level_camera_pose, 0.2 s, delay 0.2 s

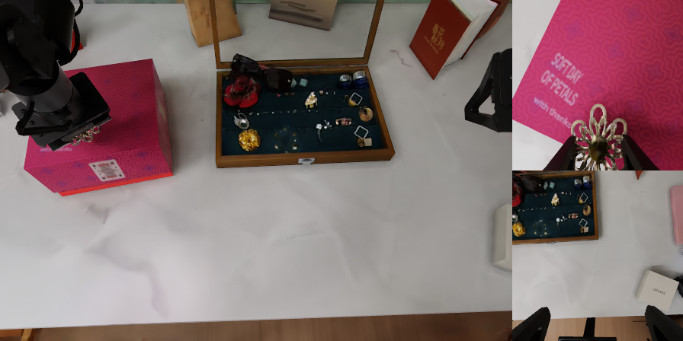R 271 254 217, 0 90 44, 100 0 0, 92. L -284 412 314, -25 92 31, 77 -1 64, 44. Camera 559, 0 87 49, 100 0 0
R568563304500590544600500500092 L429603328475592531577499564044

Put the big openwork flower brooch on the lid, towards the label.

L429607328479594528579499562041
